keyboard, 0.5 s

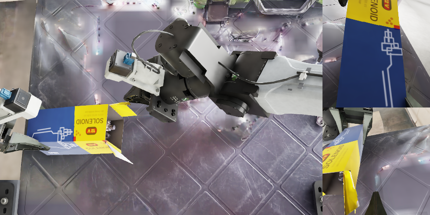R -61 615 180, -77 63 -1, 11 15 98, 0. L -222 654 122, 85 47 -24, -13 -25 -96, 56. Camera 710, -1 97 25, 100 1 0

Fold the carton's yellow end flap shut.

R> d10 r8 s27 L> x4
